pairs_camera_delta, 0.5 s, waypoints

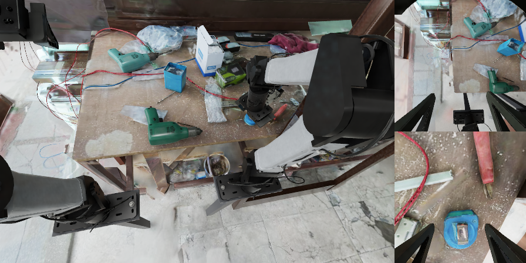R 214 -57 650, 19 38 90, 54 73 -42, 89. L -336 -174 330, -18 5 98, 98 -10 19, 92. Camera 525, 9 -52 -85

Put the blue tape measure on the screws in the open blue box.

R: position x=+0 y=+2 z=+1 rotation rx=-0.2 ry=-0.2 rz=+0.0 grip=-40 | L: position x=+0 y=+0 z=+0
